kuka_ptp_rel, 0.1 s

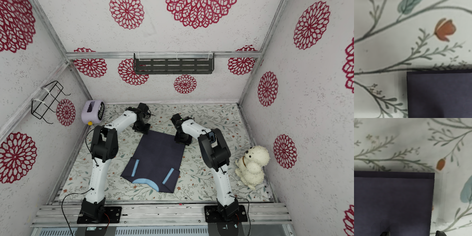R joints 28 125 94 -54 5 43, 391 -116 22, 14 -5 -99, -27 -96 1, 37. L joints -18 138 116 -60 0 -1, 476 148 22, 16 -4 -99, -29 -96 -1, 37. Camera -130 -67 875, 65 -1 -76, -1 -100 0

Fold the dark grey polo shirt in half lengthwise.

R: PTP_REL {A1 -0.02, A2 0.14, A3 0.21, A4 -0.22, A5 0.01, A6 -0.06}
R: GRIP(35.5)
L: PTP_REL {A1 0.00, A2 0.01, A3 -0.05, A4 0.05, A5 -0.20, A6 -0.11}
L: GRIP(35.7)
